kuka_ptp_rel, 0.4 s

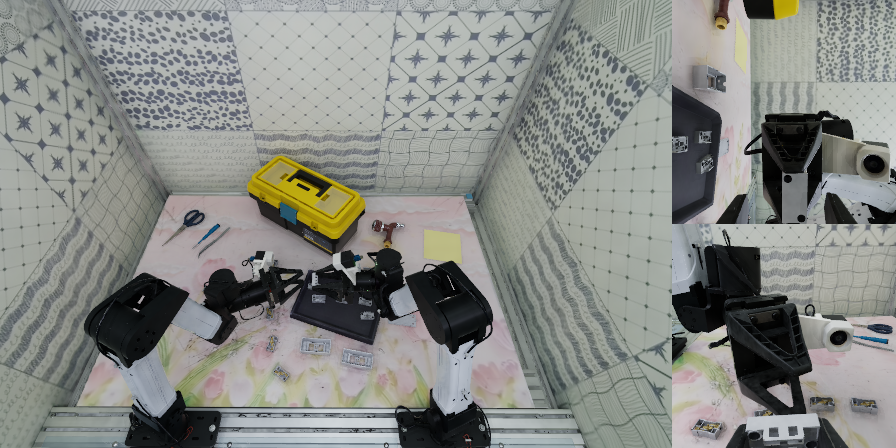R joints 21 112 40 69 -69 -2, 305 -16 149, -1 100 0, 100 1 -2, 36. L joints -25 105 27 76 43 -88, 313 36 144, 38 -93 -1, 1 -1 100, 44. Camera -109 -63 886, 63 0 -77, 0 -100 0

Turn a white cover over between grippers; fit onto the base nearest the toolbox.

R: PTP_REL {A1 0.01, A2 -0.04, A3 0.20, A4 0.31, A5 -0.30, A6 0.13}
R: GRIP(28.4)
L: PTP_REL {A1 -3.36, A2 -0.14, A3 0.87, A4 -1.07, A5 -3.11, A6 0.02}
L: GRIP(43.7)
